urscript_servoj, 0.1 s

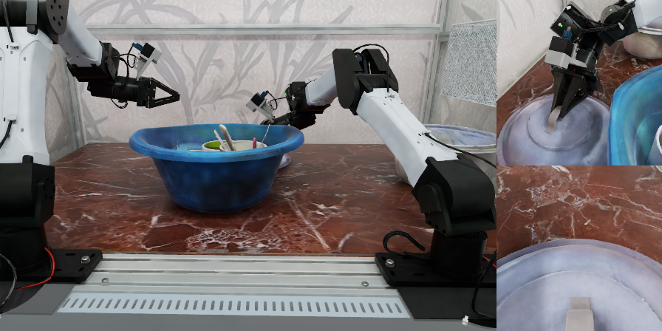R joints 16 155 130 -24 -55 -43, 558 -4 56, 14 89 -43, 99 -16 0, 15. L joints 5 113 81 -10 75 41, 462 181 196, 27 -95 -17, -96 -27 1, 46. Camera -438 -30 303, 95 3 -31, 3 -100 0
servoj([0.2756, 2.6983, 2.2657, -0.4191, -0.9544, -0.7514]) # right
rq_move(214) # right
servoj([0.0838, 1.9762, 1.4056, -0.1682, 1.3087, 0.7164]) # left
rq_move(130) # left

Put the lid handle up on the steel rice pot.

servoj([0.2671, 2.6291, 2.2841, -0.4818, -0.9111, -0.7017]) # right
rq_move(255) # right
rq_move(127) # left
